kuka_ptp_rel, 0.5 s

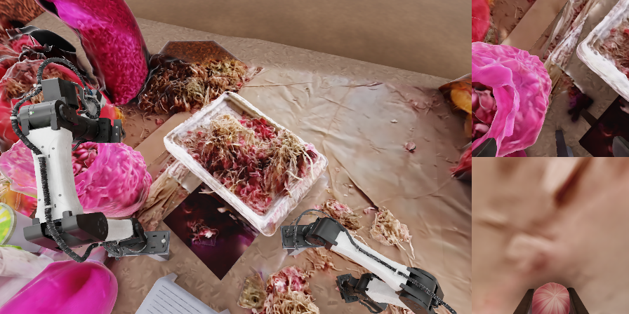R joints -131 170 62 18 0 -49, -170 -505 16, 0 0 -100, -99 -15 0, 26. L joints 12 76 97 -85 7 12, 269 347 650, 46 -2 -89, -3 -100 1, 94. Camera -174 -36 1244, 50 -1 -86, -4 -100 -1

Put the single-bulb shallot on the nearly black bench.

R: PTP_REL {A1 0.58, A2 -9.25, A3 -7.33, A4 -2.16, A5 0.00, A6 0.66}
R: GRIP(21.2)
